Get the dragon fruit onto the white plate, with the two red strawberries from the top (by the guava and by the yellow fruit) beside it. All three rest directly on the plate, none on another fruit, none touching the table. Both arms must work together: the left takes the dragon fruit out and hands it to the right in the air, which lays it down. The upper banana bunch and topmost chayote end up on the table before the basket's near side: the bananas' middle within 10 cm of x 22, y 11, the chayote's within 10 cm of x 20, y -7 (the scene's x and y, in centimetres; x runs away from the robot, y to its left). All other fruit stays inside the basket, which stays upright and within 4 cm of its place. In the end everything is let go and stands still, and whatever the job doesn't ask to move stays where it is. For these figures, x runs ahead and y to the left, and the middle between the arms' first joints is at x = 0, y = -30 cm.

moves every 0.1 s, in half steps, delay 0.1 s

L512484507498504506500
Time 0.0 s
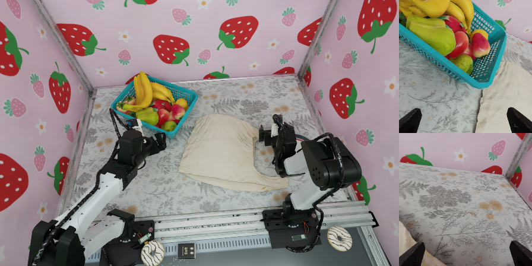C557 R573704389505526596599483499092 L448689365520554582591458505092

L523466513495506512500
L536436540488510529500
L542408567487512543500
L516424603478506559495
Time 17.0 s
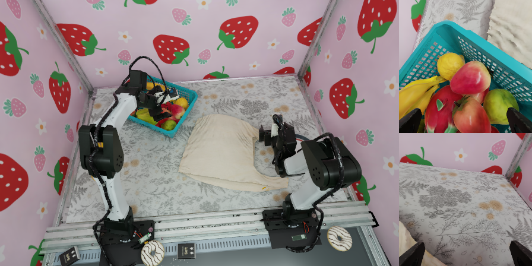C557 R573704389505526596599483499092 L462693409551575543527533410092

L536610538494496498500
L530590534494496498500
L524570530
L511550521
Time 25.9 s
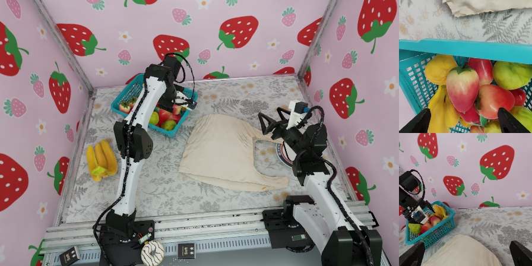C557 R556659373453498588584531545092 L468692410506595529457529415072

L500486506
L500486506
L500488506
L500488506
L500490504
L498490502
L498496500
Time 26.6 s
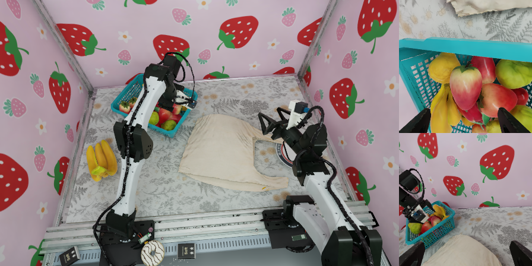C557 R556659373453498588584531545092 L468691411507595531457531415072

hold
L500496498
L498496498
hold
L500512502498500500500
L502526506498502502500
L503546512496506504500
L503566516494508504500
L503578518494508506500
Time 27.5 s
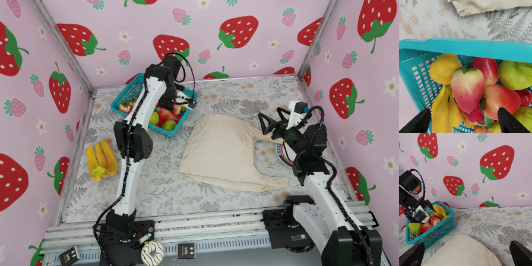C557 R556659373453498588584531545092 L468692413507594532455532417072

L503596518490508505500
L503594516490506505500
L503586516492506506500
L499570510492504504500
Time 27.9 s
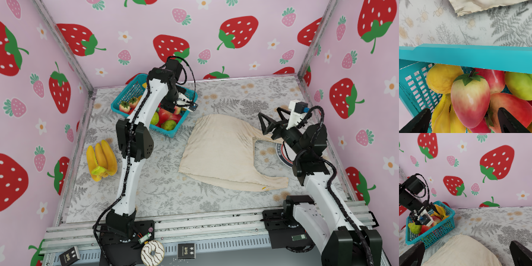C557 R556659373453498588584531545092 L469699415507595531452531418072

L500556506492502504500
L498550504492500504495
L498550500490500503495
L498546500492500504490
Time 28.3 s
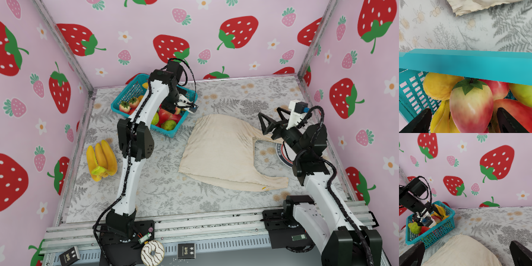C557 R556659373453498588584531545092 L469701415507595531451530418068

L498542500492500504490
L498534500494500502490
L498524502496500502490
L498512502498500500490
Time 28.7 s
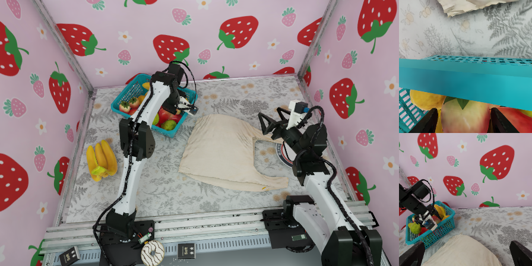C557 R556659373453498588584531545092 L469706415506596528450527417053

L500504502500500500490
L502500502500500498490
L502500502500500500490
L502500502500500500490
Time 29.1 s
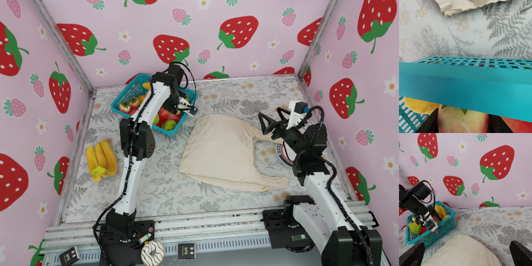C557 R556659373453498588584531545092 L469706415506596528450527417048

L502500502500500500495
L500500500500500500495
L500500500500500500495
R488492497494490496500 L502484504504500498505
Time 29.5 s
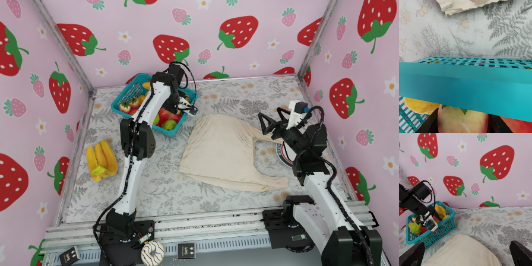C557 R556659373453498588584531545092 L469706415506596528450527417048

R476486495489480491500 L502468506508500496500
R456480491477460485500 L504452508512500495500
R441486486465446480500 L503434510516500493500
R440502492447434475500 L503412512523500491500
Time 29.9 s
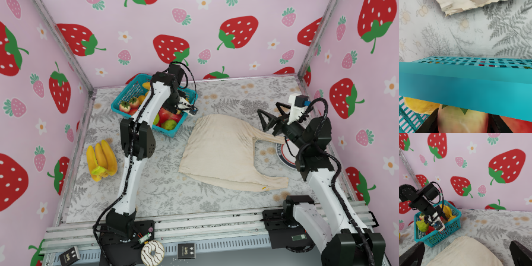C557 R551649372442502582579527555092 L469706415506596528450527417048

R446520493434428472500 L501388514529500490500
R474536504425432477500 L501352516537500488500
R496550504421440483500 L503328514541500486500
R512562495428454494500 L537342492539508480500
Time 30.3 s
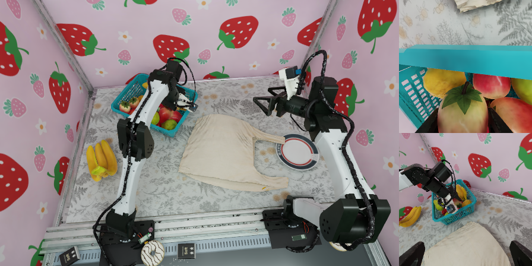C557 R547645382425531558566532568092 L470696418509592537452537421048

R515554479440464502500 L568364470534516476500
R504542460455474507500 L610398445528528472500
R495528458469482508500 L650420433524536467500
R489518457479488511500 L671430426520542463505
